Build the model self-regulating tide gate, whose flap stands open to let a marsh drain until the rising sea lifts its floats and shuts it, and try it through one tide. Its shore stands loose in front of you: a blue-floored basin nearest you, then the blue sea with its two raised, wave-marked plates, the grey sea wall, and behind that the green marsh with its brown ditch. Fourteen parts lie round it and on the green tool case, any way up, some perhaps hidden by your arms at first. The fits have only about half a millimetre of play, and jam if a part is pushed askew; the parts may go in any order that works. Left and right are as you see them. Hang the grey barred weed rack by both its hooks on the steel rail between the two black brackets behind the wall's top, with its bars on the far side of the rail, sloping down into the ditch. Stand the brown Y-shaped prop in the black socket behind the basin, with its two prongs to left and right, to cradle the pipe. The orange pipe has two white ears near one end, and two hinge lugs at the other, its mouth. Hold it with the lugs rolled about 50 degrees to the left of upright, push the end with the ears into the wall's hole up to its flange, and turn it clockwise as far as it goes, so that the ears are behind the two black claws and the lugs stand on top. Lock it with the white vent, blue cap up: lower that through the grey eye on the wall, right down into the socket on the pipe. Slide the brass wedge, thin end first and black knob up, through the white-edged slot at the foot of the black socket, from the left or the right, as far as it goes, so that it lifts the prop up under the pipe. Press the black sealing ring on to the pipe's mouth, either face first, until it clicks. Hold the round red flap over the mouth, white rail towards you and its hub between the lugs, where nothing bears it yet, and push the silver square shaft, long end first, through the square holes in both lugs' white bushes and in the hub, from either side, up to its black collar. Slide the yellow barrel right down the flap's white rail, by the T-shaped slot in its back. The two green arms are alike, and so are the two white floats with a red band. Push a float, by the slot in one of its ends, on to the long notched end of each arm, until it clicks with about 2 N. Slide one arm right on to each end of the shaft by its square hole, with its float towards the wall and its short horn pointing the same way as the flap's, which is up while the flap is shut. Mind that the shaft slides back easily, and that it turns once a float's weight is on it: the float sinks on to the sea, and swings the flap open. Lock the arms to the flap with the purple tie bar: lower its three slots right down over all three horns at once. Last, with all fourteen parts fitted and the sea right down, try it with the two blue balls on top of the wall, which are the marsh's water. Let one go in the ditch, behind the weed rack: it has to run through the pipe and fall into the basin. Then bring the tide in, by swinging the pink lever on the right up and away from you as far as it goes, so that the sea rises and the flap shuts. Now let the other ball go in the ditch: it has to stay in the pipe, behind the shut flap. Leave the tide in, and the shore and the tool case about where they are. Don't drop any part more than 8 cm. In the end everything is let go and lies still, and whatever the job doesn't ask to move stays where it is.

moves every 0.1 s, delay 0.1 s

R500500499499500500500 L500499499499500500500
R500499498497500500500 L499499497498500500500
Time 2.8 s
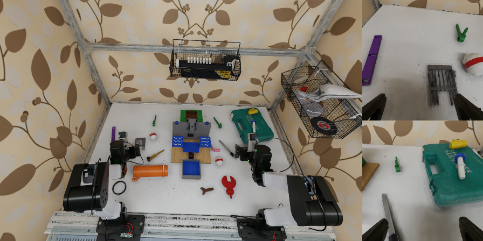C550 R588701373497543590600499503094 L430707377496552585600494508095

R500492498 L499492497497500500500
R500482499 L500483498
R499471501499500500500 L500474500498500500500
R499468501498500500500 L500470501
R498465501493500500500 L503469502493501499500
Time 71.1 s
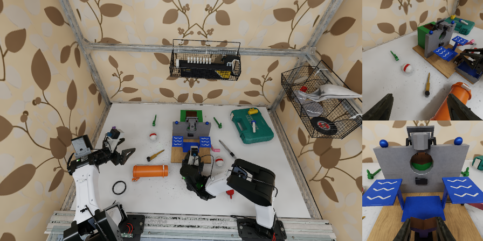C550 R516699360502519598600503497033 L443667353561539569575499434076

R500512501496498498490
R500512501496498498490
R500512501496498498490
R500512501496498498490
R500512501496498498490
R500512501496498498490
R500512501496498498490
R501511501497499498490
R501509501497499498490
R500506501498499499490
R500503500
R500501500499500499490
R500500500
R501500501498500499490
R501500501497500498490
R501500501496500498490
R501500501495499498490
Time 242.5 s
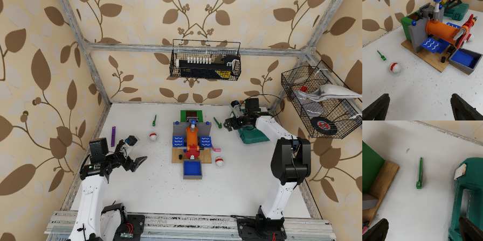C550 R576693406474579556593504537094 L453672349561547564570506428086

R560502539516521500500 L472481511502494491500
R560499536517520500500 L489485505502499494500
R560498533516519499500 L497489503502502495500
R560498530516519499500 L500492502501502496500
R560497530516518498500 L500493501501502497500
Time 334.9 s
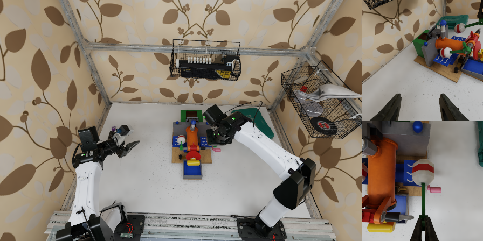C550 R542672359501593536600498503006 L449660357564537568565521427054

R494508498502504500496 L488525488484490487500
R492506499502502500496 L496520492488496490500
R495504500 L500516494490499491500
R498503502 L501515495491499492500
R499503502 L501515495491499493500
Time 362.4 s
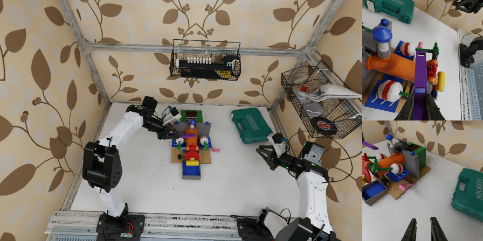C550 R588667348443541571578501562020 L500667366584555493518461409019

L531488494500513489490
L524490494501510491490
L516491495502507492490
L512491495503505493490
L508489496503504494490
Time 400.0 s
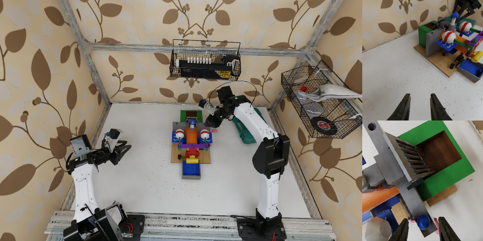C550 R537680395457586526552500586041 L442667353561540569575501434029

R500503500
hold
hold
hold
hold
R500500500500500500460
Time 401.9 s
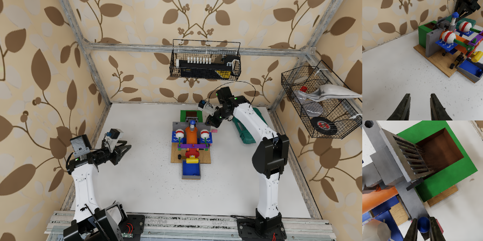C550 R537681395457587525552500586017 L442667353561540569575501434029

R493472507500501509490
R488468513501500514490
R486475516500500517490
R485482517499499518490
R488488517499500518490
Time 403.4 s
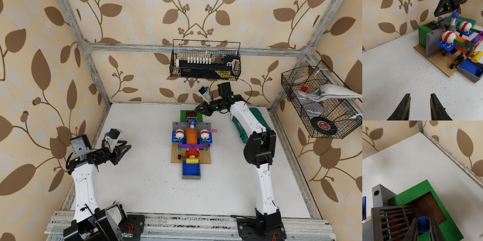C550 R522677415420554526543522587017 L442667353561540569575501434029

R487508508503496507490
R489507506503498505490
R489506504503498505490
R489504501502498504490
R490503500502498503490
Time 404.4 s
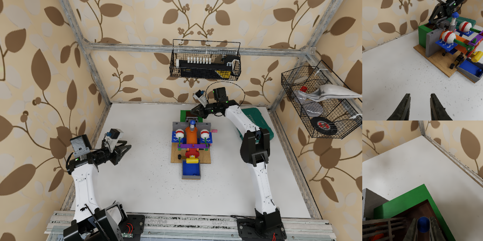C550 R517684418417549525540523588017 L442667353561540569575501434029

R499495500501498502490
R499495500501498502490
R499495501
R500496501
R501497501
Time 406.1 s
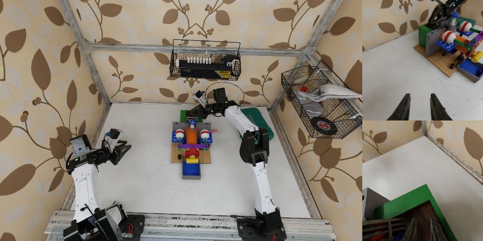C550 R517685418415548523538525589020 L442667353561540569575501434029

R500495501
R500495501501500500511
R500495501501500500511
R500496501501500500507
hold
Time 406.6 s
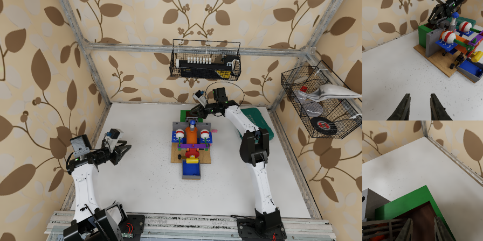C550 R517684418415547524538524589030 L442667353561540569575501434029

hold
hold
R502500499
R503500499
R506495497499500500500
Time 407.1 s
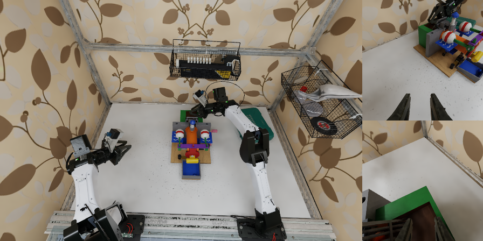C550 R517684418415547524538524589031 L442667353561540569575501434029

R509490495498500499500
R514480494
R519469494
R528459491501501500500
R534453487502502500500
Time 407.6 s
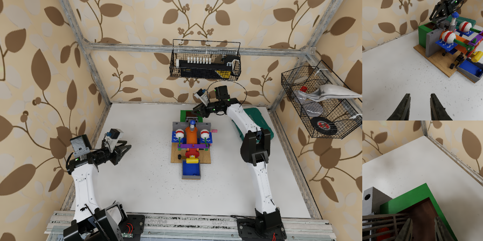C550 R520681418416549523539525589031 L442667353561540569575501434029

R544447475503502500500
R550447465503502500500
R552456451502502500500
R550465444502502499500
R545475436502501499500
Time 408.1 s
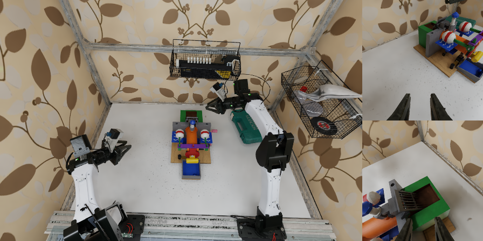C550 R539663407418549529544522587031 L442667353561540569575501434029

R540479433504500500500
R535486429505500500500
R532490426507500500500
R528495425509501501500
R526498425511501501500
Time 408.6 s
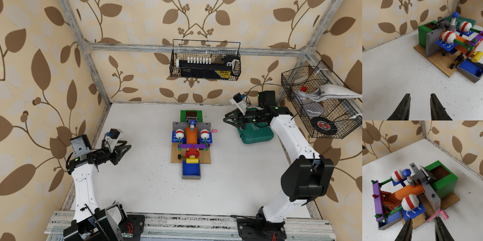C550 R555655379420549535548517586031 L442667353561540569575501434029

R527506429513503500500
R528511434515505500500
R535520448515511499500
R542525461514515499500
R550527483509520499500
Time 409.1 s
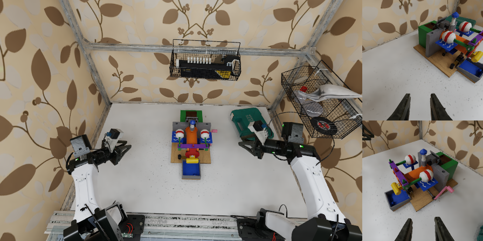C550 R568659350426543551558504581031 L442667353561540569575501434029

R555527498504522500500
R545521506501517501500
R534516507499512501500
R516510504500505501500
R506508502
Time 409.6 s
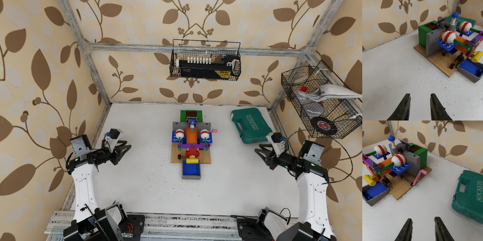C550 R587666348443542571578500562031 L442667353561540569575501434029

R500506500
R499506499
R499506498
R499507498
R499505499
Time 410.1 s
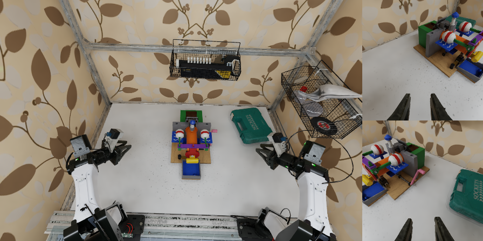C550 R588667348444542572579499562031 L442667353561540569575501434029

R500503499
R500500500
hold
hold
hold
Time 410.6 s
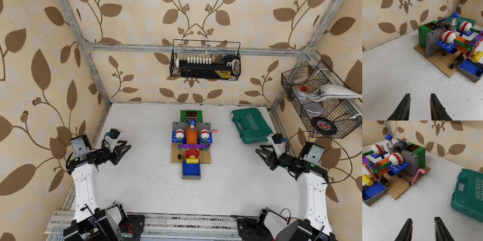C550 R588667348443541572578500562031 L442667353561540569575501434029

hold
hold
hold
hold
hold
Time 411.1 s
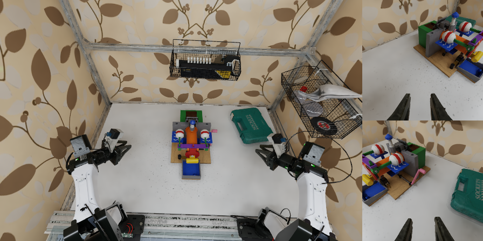C550 R588667348443541572578500562031 L442667353561540569575501434029

hold
hold
hold
hold
hold
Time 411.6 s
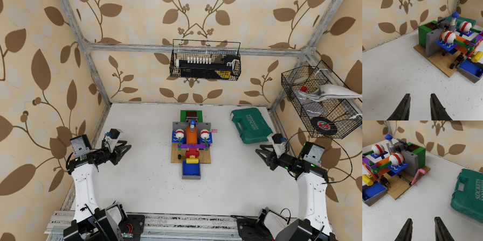C550 R588667348443541572578500562031 L442667353561540569575501434029

done
